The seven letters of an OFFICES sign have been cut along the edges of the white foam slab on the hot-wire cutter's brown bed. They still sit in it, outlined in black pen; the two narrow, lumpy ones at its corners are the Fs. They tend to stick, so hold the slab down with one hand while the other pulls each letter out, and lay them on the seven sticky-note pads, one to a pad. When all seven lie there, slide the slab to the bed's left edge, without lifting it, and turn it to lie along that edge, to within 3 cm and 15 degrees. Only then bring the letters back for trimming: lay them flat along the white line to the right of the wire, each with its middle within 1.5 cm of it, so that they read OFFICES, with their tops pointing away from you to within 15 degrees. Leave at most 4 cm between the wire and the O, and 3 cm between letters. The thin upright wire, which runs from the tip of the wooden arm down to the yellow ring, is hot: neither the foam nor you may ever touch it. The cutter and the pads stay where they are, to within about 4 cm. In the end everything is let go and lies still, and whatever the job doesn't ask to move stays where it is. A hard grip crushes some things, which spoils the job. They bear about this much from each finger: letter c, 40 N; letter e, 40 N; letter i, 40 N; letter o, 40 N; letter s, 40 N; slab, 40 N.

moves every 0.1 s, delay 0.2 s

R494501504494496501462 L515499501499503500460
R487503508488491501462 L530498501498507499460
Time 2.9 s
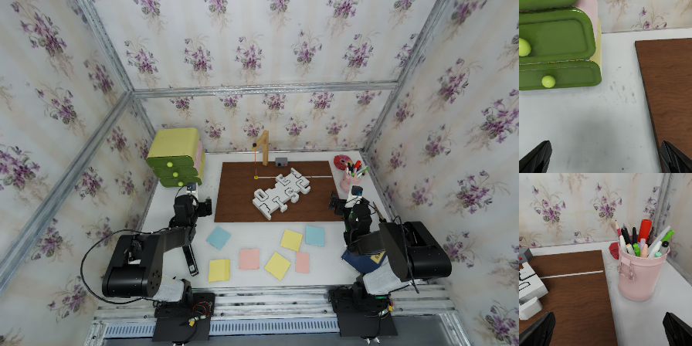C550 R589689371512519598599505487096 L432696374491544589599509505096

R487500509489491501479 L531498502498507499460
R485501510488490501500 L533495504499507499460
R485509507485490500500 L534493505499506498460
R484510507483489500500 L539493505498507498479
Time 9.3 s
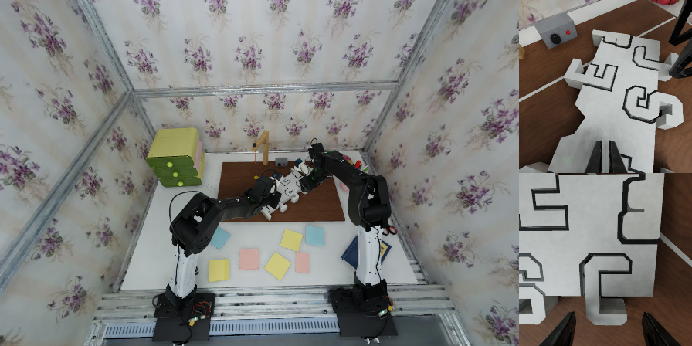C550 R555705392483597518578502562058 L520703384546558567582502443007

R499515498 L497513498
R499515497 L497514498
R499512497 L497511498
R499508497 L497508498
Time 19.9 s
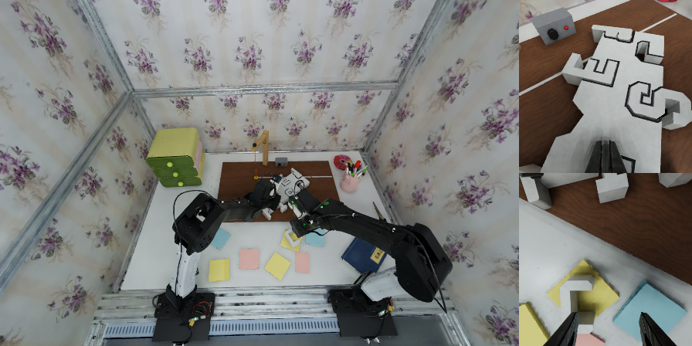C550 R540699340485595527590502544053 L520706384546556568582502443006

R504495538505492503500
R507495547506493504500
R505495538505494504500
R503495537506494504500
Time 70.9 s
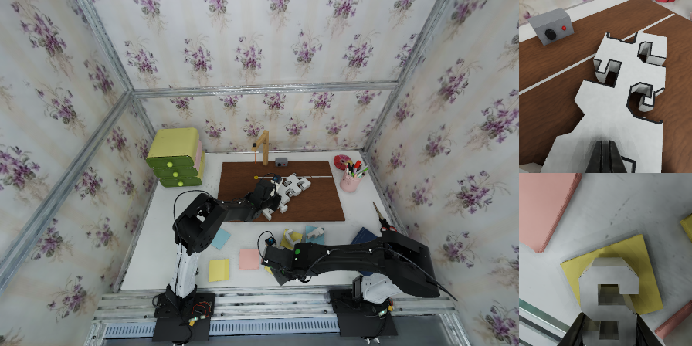C550 R518711301484597518584504554038 L520706384547556568582502442006

L499503500
L499503500
L499503500
L499503500
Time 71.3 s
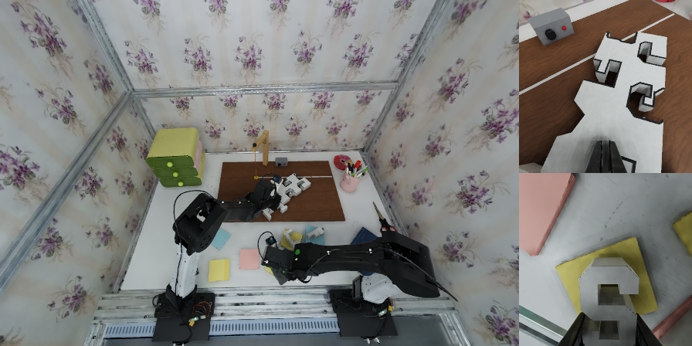C550 R519711302485597520584502554038 L520706384547556568582502442006

L499503500
L499503500
R500500499499499500517 L499489500
R500500499499499500517 L499474500
R500485499500499500512 L499457500500501500500
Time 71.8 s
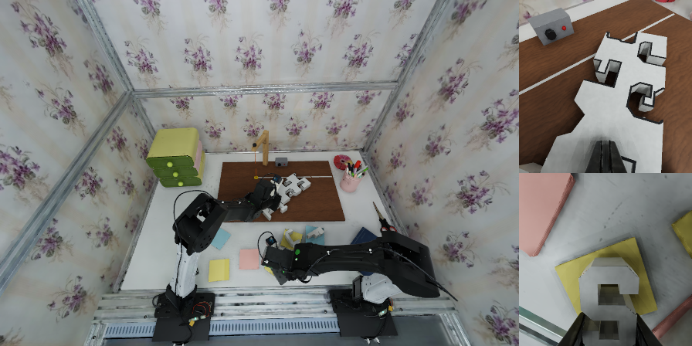C550 R519711302485597520584502554040 L520706384547556568582502442006

R500470499 L498442499501503499500
R501463512 L492437497505509495500
R501459525502499502500 L487434497510514491500
R505470525 L491433502514514487500
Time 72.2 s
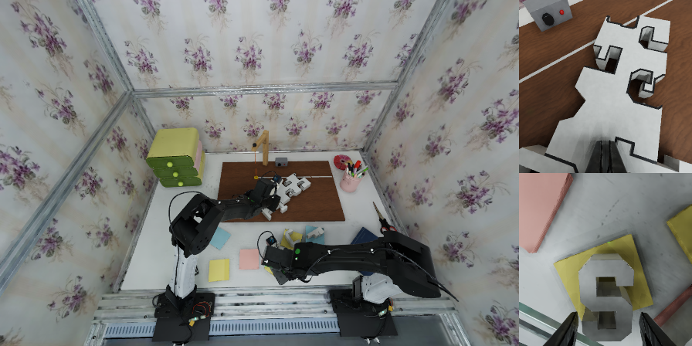C550 R519708302486597520584501554053 L517706380543566562581503441006

R511483530501497500500 L495432505517516484500
R510489534501496500500 L501431506520518482500
R508490540501495501500 L500430505521519481500
R504490543502495503500 L499429507522518481500
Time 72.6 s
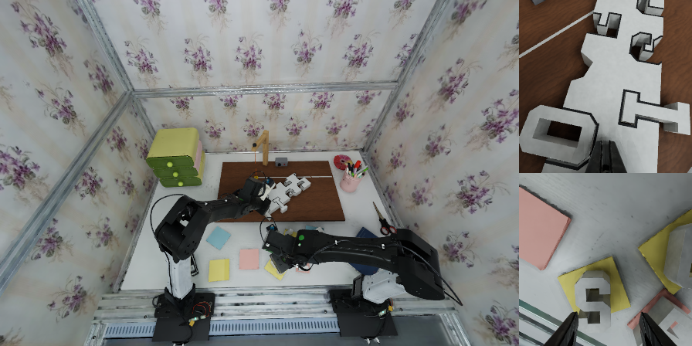C550 R520701311485596522585501553053 L508706374548571552574499433006

R500492544502493504500 L500429508523518481500
R497494530502493503500 L508429513524514482500
R494494517501494503500 L515429517524511483500
R491494506501495503500 L519429521524507484500
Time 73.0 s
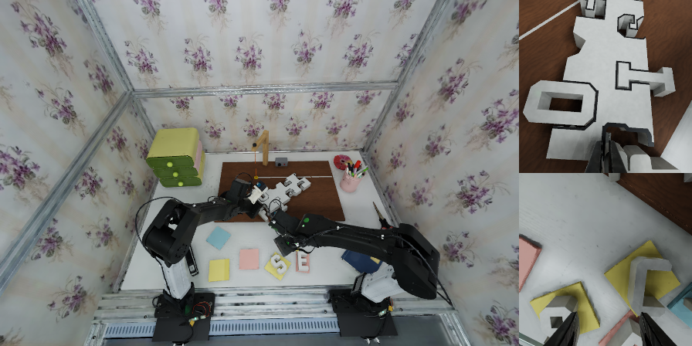C550 R524700324485596524585500552053 L501706368558569543565493424006

R491494503500496503500 L519429523524505485500
R491494503500497503500 L518430525524504485500
R492494503500498503500 L518429526524503485500
R494495503500498503500 L517432526524503486500
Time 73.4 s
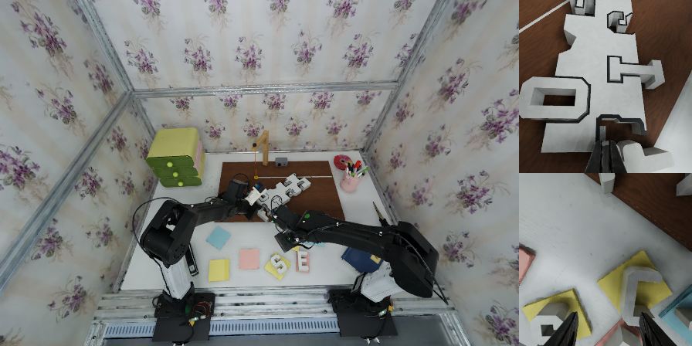C550 R524700327484596524583500555053 L501706366562568540561491421006

R499497514 L509439522522505486500
R503499528501499502500 L506452519519504488500
R507499541502499502500 L504469514514503492500
R508499544503498502500 L506482510510502495500
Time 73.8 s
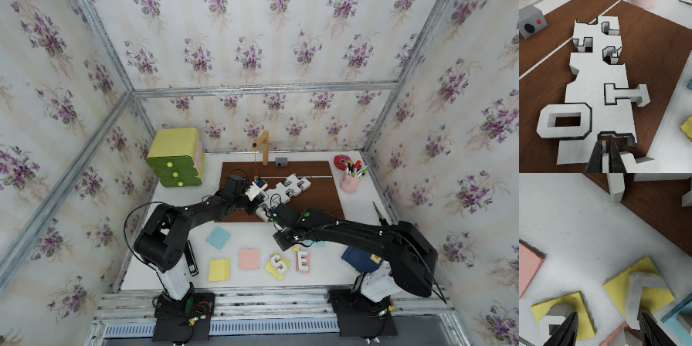C550 R522699328481595524582502557053 L503694369568558545557496418006

R506498543503497501500 L506486508508501496500
R505498543503496502500 L506486509508500496500
R504498540503496502500 L505486510508500496500
R505499537503496502500 L505487509507500496500
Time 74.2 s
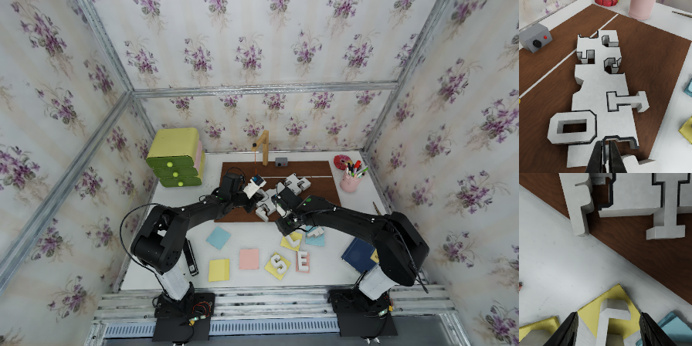C550 R524699343480595525583502556053 L503691370570555545555498417006

R504499531502496501500 L504489508506500496500
R503499527502496501500 L503492506505500497500
R503500521502497501500 L502495504503499498500
R503501517 L501499502
